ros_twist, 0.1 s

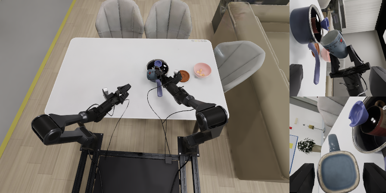R 375 -107 188, 82 50 -28, -6 -41 -91, 57. L 250 78 202, 74 -66 -9, -5 -19 98, 80. Camera -193 -46 955, 48 3 -88, 4 -100 -1

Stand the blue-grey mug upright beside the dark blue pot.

right_twist: {linear: {x: -0.057, y: 0.063, z: -0.004}, angular: {x: 0.45, y: 0.15, z: 0.27}}
right_gripper: {position: 0.016}
left_twist: {linear: {x: 0.002, y: -0.045, z: -0.014}, angular: {x: -0.16, y: 0.16, z: -0.09}}
left_gripper: {position: 0.080}
